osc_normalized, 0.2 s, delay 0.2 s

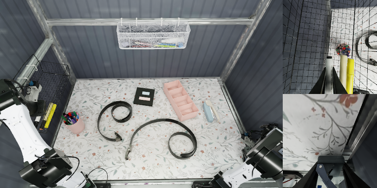R 126 -524 17, -18 -1 -98, 7 -100 0, 56. L 291 506 296, 50 14 -85, 8 -99 -12, 15. Camera -111 44 898, 62 0 -78, -1 -100 -1

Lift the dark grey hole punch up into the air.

[0.008, -0.003, 0.089, -0.007, -0.007, 0.000, 0.68, 0.000, -0.002, 0.100, -0.022, -0.043, 0.000, 1.00]
